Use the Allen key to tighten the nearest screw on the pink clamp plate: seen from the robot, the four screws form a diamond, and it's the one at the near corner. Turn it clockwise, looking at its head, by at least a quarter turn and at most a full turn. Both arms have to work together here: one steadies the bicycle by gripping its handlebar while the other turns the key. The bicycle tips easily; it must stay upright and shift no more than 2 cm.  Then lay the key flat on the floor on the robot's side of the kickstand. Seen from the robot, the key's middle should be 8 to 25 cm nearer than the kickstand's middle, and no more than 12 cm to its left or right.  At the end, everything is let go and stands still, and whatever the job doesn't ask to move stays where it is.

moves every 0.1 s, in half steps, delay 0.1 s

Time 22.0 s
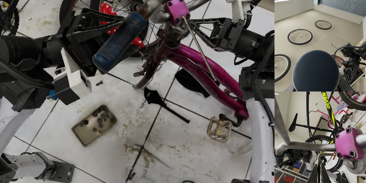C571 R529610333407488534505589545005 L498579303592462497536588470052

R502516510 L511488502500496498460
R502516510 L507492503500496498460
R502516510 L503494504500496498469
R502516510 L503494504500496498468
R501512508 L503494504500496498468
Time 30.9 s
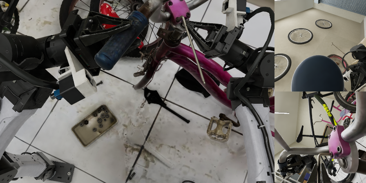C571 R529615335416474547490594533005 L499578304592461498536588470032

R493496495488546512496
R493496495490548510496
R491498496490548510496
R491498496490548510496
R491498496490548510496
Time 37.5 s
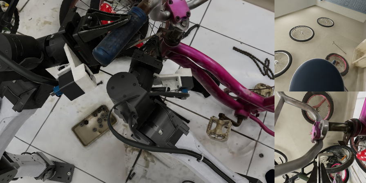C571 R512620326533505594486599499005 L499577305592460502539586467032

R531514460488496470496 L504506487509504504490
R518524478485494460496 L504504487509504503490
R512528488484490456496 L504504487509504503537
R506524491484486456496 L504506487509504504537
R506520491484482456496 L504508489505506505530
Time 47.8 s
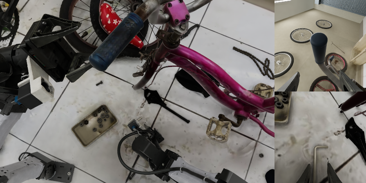C571 R505732295475568569577471557032 L481586304592461498537588470068

R485334482509500517500
R483384487507500515500
R483430495507500515500
R487470496503500508500
R491482496
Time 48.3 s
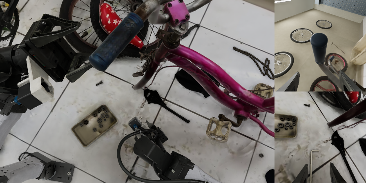C571 R504711293472564572579473556037 L481585304592461498537588470068

R489482496
R489482496
R489482496
R489482494
R489482494
R489482496
R489482496501500506500
R489482496501500506500
R489482496
R489482496
R489482496
R491482497
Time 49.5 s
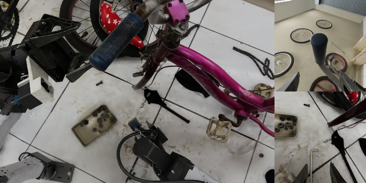C571 R504710292472564572579472555037 L481585304592460498537588470069

R492484499
R496488499
R498490498
R498490500
R498490500
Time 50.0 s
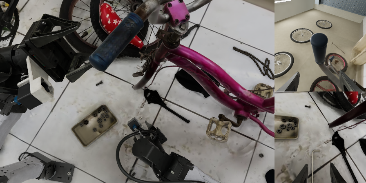C571 R503710292471563572579473555037 L481585304592460498537588470069

R498490500
R498490500
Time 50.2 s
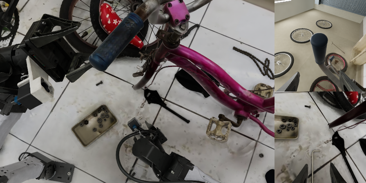C571 R503710292471563572579473555037 L481585304592460498537588470069

done
